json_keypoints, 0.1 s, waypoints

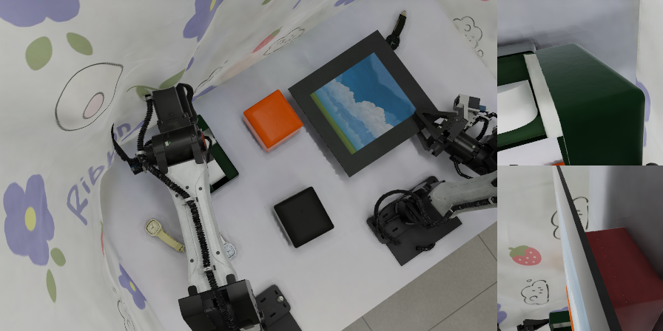R 172 -349 80, 94 26 -20, -21 1 -98, 45. L 406 113 141, 24 -2 -97, 96 -12 24, 67. Camera 210 83 977, 9 -6 -99, -56 -83 0
{"right": {"points": [58.7, -380.7, 104.9, 178.7, -349.3, 112.1, 164.9, -348.8, 48.7]}, "left": {"points": [376.7, 115.1, 257.0, 447.6, 108.2, 151.1, 364.1, 118.3, 130.0]}}

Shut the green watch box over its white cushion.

{"right": {"points": [58.4, -380.4, 104.4, 178.5, -349.5, 112.2, 164.9, -348.7, 48.6]}, "left": {"points": [389.7, 115.1, 229.0, 464.5, 106.6, 125.8, 380.6, 115.6, 101.5]}}
